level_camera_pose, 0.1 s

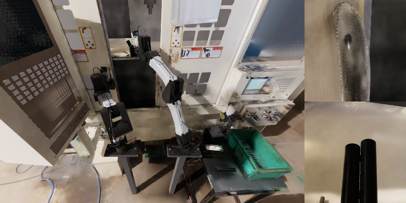R -141 235 902, -53 3 85, 85 0 53, 28. L -289 403 755, 7 9 99, 100 0 -7, 12. Camera 869, 0 62 78, 100 0 0
R465559475447503585585500553028 L428601439507509599600500493012

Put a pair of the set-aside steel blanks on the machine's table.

R463571479448514584585500553036 L420601438494510599600499506000
